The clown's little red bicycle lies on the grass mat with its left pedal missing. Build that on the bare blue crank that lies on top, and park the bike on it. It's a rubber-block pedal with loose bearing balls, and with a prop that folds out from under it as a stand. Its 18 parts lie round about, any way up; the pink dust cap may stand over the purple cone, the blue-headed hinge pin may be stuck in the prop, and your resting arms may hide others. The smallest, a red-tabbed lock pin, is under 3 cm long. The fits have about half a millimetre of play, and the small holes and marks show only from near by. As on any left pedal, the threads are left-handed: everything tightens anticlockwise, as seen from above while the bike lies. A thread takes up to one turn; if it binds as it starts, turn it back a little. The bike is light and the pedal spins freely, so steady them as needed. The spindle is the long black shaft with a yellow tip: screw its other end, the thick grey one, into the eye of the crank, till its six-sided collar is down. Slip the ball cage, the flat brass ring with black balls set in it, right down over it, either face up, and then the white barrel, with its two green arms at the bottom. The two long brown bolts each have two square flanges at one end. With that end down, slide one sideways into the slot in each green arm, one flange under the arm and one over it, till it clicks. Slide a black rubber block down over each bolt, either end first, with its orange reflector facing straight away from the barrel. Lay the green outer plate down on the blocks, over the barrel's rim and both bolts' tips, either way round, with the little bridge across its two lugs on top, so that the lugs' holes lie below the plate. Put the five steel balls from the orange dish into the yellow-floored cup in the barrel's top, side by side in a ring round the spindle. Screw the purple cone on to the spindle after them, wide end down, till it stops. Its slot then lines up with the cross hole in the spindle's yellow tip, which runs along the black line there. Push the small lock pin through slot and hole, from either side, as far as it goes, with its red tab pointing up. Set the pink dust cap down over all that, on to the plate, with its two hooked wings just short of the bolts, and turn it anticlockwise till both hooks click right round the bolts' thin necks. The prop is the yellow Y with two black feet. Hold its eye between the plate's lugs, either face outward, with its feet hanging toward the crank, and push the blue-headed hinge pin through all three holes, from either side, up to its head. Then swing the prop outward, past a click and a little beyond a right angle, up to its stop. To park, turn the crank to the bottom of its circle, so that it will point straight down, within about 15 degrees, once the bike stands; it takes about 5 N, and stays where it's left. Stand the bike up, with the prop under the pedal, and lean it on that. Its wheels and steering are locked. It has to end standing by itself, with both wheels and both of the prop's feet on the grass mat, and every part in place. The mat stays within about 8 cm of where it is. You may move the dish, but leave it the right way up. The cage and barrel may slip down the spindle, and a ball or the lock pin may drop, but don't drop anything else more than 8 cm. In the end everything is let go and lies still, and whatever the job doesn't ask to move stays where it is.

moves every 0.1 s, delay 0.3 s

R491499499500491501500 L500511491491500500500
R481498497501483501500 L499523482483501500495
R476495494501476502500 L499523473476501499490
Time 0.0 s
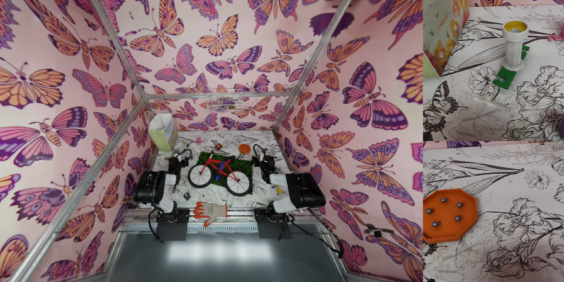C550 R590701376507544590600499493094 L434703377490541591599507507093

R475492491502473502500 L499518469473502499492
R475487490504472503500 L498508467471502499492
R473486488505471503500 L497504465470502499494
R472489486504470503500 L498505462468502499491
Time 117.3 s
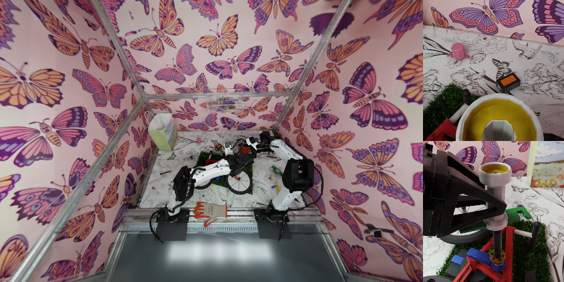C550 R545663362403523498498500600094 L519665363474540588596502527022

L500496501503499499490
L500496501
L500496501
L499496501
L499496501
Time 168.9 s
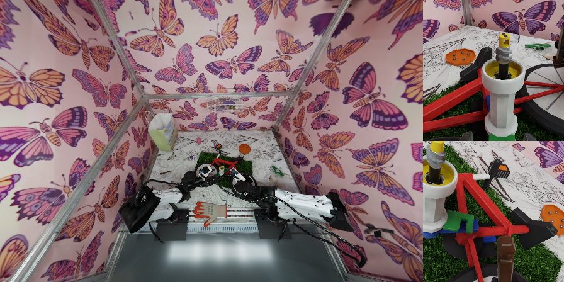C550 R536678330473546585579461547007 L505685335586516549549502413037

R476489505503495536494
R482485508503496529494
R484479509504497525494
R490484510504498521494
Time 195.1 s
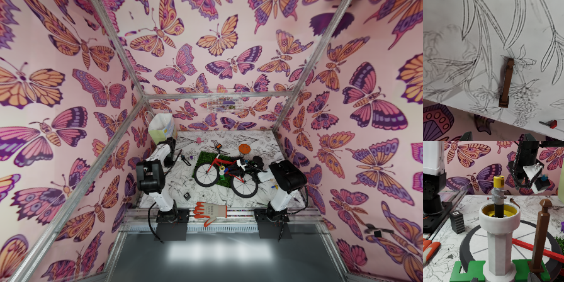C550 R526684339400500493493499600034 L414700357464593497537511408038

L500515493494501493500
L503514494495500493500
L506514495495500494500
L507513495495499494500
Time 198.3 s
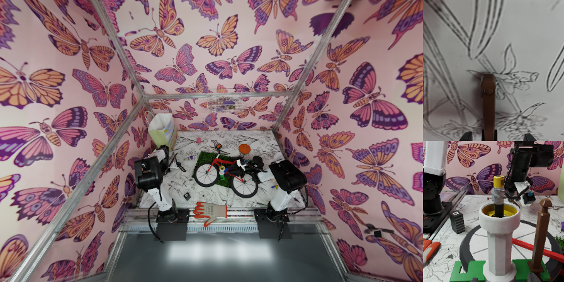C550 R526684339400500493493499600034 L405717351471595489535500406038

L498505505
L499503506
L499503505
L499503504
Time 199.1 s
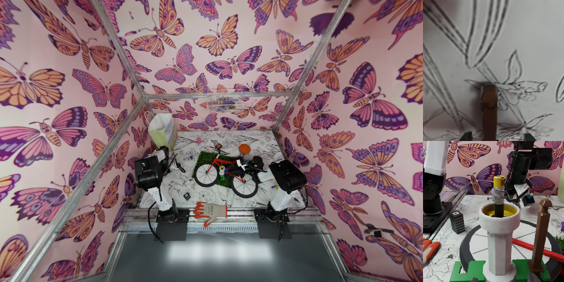C550 R526684339400500493493499600034 L404719351471595489535500406038

hold
hold
hold
hold
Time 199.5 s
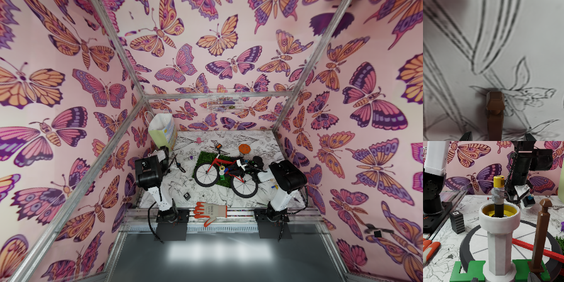C550 R526684339400500493493499600034 L404720351471595490534500406038

L500499500499500500463
L500499500499500500463
L500499500499500500483
L500499500500500500494
L500499500500500500494
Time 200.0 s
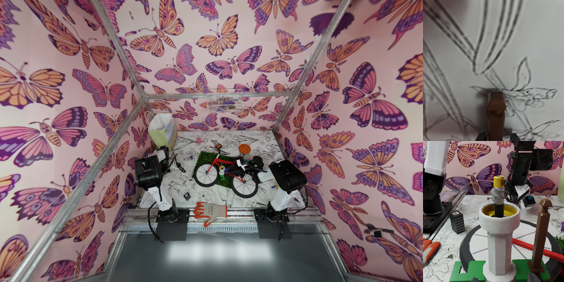C550 R526684339400500493493499600034 L404720351471595490534501406013

L500499500500500500494
hold
hold
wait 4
L503493498499500499494
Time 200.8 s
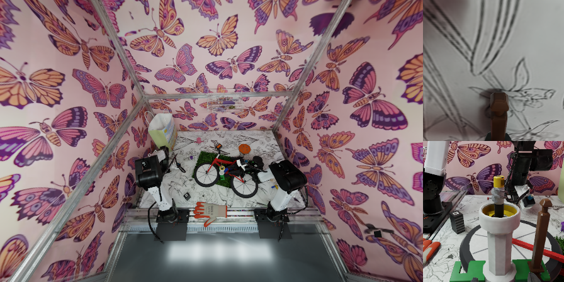C550 R526684339400500493493499600034 L404720351471595489534500406007

L507487494497500498494
L517478505505497495494
L526472516513495492494
L535470522519494489494
L540469525522494488494
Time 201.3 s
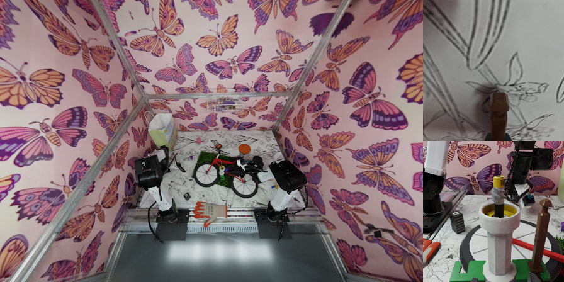C550 R526684339400500493493499600034 L404719351472595488535498406007

L534477520518495489494
L536481516517495488494
L539483515518495486494
L535485512516496488494
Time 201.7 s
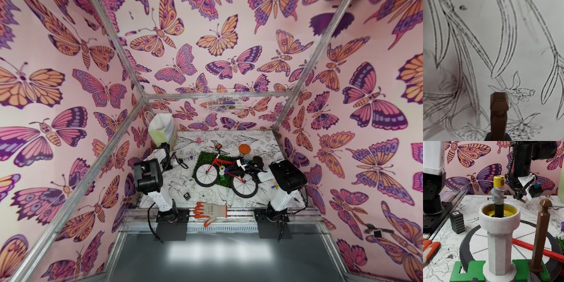C550 R526684339400500493493499600034 L413711356481598501537508408007

L539482512516497486494
L541481512517497485494
L537483510515497486494
L539480509515498484494
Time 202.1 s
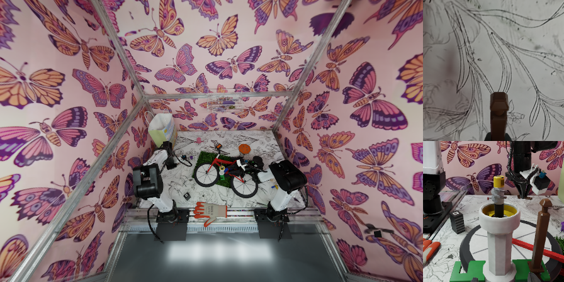C550 R526684339400500493493499600034 L423707359492599513541515410007

L541478509515498483494
L538480507514498484494
L541478505513499483494
L542476505514500481494
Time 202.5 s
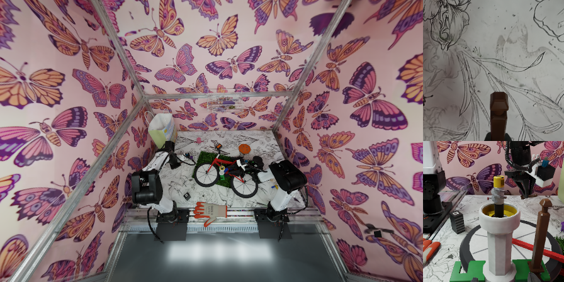C550 R526684339400500493493499600034 L433703360503597523543519412007

L538477504512500483494
L540475501512501481494
L542473500512502480494
L539475499511502481494
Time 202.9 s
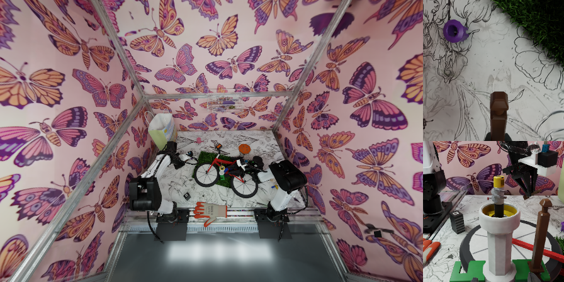C550 R526684339400500493493499600034 L445697360518593533546521414007

L543471495511503479494
L547467492511504477494
L551463485511506474494
L553460482511508473494
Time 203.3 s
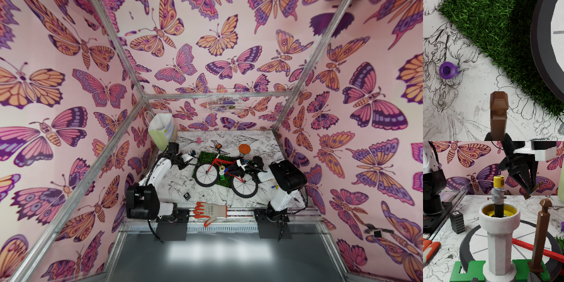C550 R526684339400500493493499600034 L454692358531587538547520414007

L551460478509509472494
L549460476508511472494
L546462476507512473494
L543463477508513473494
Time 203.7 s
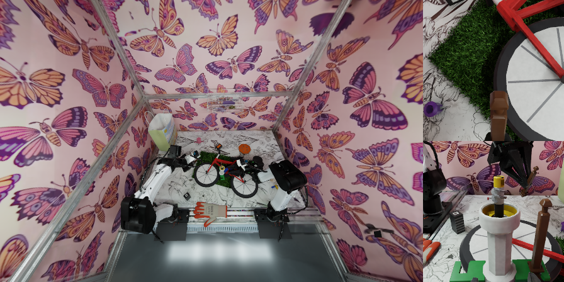C550 R526684339400500493493499600034 L467684353550576541546517413007

L533470484507510479494
L533474487509512478494
L536475490511514477494
L541486489512517475494
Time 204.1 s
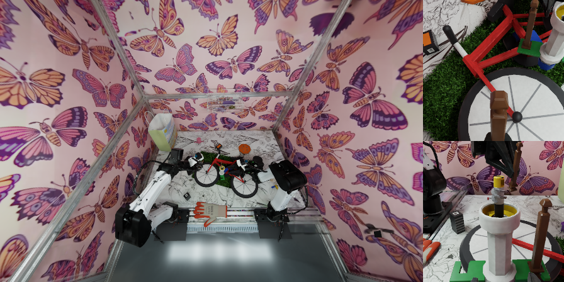C550 R526684339400500493493499600034 L482675344572560536539509408007

L542491489513519475494
L535503488509517479494
L528510486506514483494
L519504488506511487494
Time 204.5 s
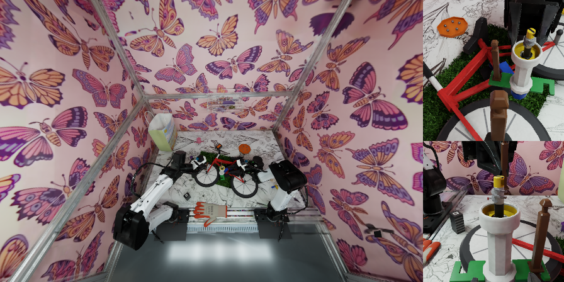C550 R526684339400500493493499600034 L490674340583547530530506405007

L515503487506510488494
L513502487505509489494
L511502487505507491494
L512501488504506492494
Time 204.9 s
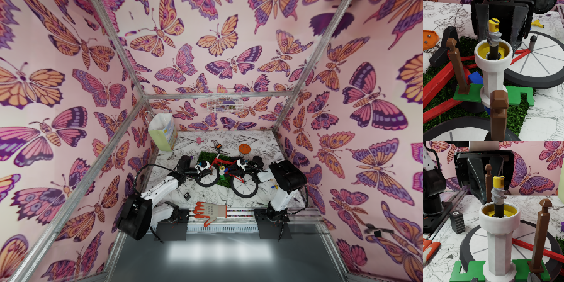C550 R526684339400500493493499600034 L499683335592535516517500401007

L513497491505505493494
L513498493504504494494
L509497494504503494494
L508494497504502495494
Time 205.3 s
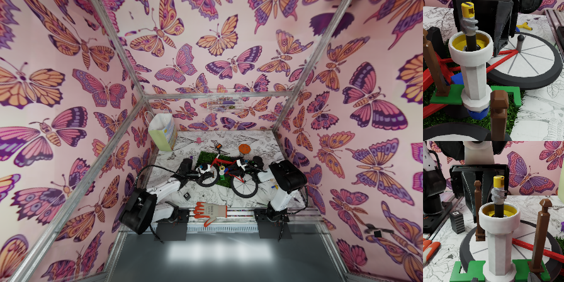C550 R526684339400500493493499600034 L502687332595531510511498401007

L509493498505502496494
L511493498505502496494
L511493499504501496494
L511492502505500496494
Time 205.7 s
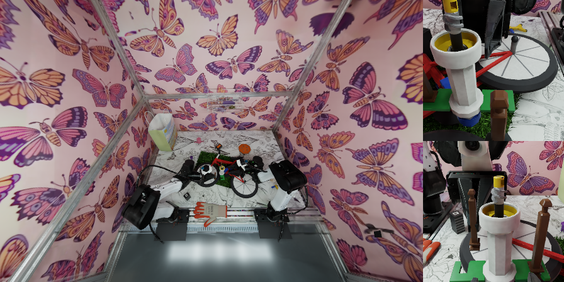C550 R526684339400500493493499600034 L504689330595529507509497400007

L510492503505499497494
L507491504505499497494
L504490505506498497494
L503489506506498496494
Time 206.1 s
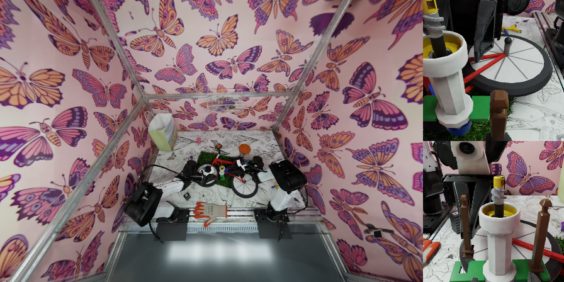C550 R526684339400500493493499600034 L507690328596529504506495400007

L503488505506498496494
L503489504506499496494
L503491503505499497494
L502493502504500498494
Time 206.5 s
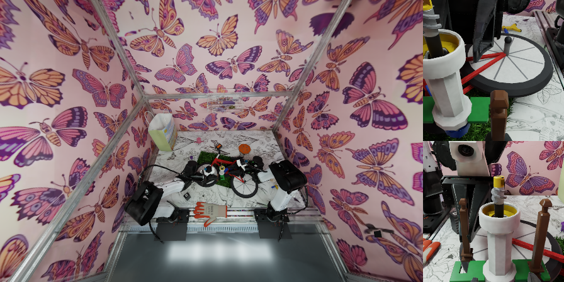C550 R526684339400500493493499600034 L508690328596529505506495400007

L501495501503500498494
L500497500
hold
hold
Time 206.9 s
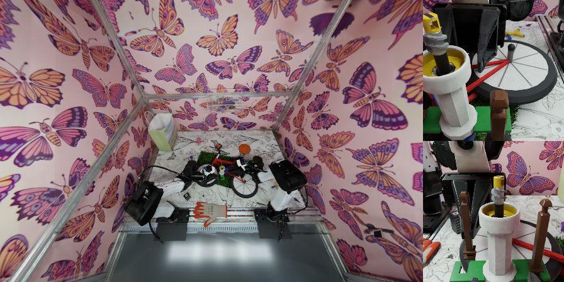C550 R526684339400500493493499600034 L509688329596527507507499400007

L499502498
L499502498
L499502498
hold
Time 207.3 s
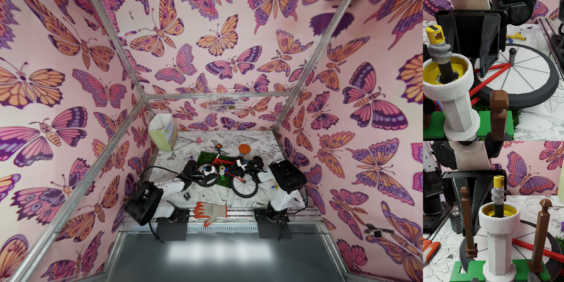C550 R526684339400500493493499600034 L509687330596525507507501400007

hold
hold
hold
hold
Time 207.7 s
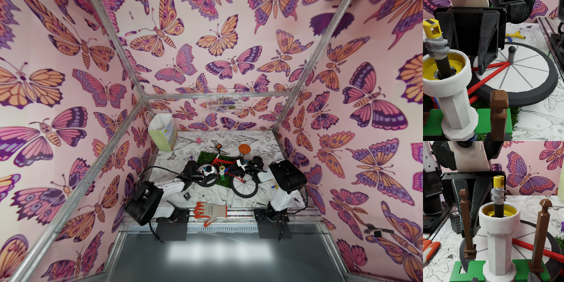C550 R526684339400500492492499600034 L509687330596526507507500400007

hold
R493500501 L501500500500499501494
R487499502499501500500 L503500501
R482500501 L504501501
R482501501 L504502501
R484503501498501500500 L503501502
R487504502 L503501503
R491505503 L502501503
R492505502 L503500503
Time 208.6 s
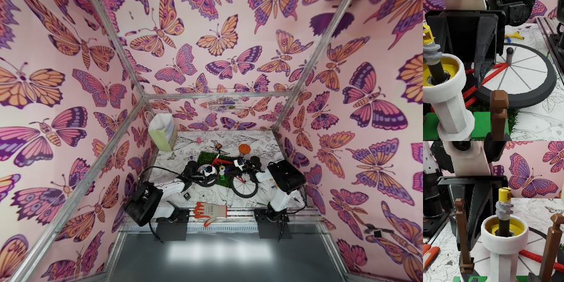C550 R521683338400500491491498600034 L509687329596526507507501400007

R491504502498501500500 L503500503
R490504501 L503500503
R489505501 L503500504
R493505502 L502500504
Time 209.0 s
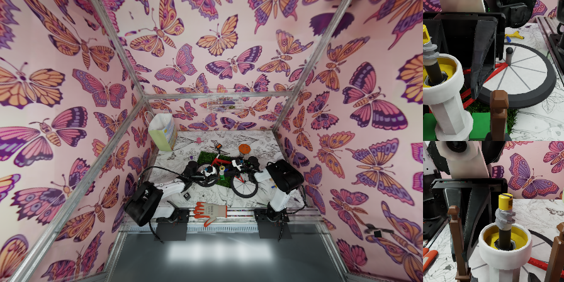C550 R518683338400500491491498600034 L510687328596526507507500400007

R495505502 L502500504
R498504503 L502500504
R498504503 L502500503
R498504502 L502501503
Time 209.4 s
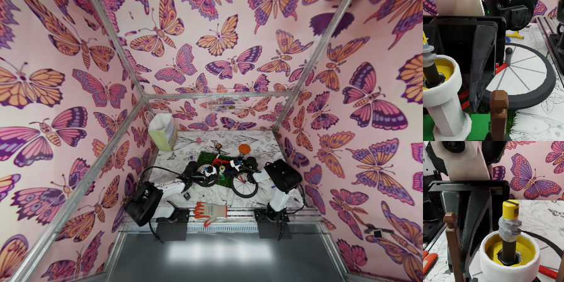C550 R515683338400500491491498600034 L510687328596526507507500400007

R498504502 L501500502
R499504501 L501499502
R499503501 L501497501
L501497501
